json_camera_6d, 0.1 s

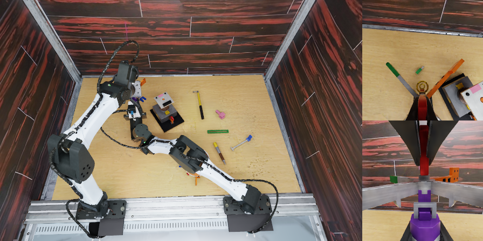R -223 -97 959, -13 -97 23, 99 -11 10, 27. L -223 -145 892, -11 -24 97, 99 -10 8, 8. Camera 936, 1 -50 -86
{"right": {"position": [-0.223, -0.097, 0.959], "rotation": [0.068, -0.238, -0.969, 0.989, -0.110, 0.096], "gripper": 0.027}, "left": {"position": [-0.223, -0.145, 0.892], "rotation": [-0.077, -0.966, -0.248, 0.991, -0.101, 0.083], "gripper": 0.008}}

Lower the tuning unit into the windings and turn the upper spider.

{"right": {"position": [-0.223, -0.092, 0.967], "rotation": [0.038, -0.251, -0.967, 0.991, -0.118, 0.069], "gripper": 0.000}, "left": {"position": [-0.223, -0.144, 0.891], "rotation": [-0.076, -0.966, -0.247, 0.991, -0.100, 0.085], "gripper": 0.000}}
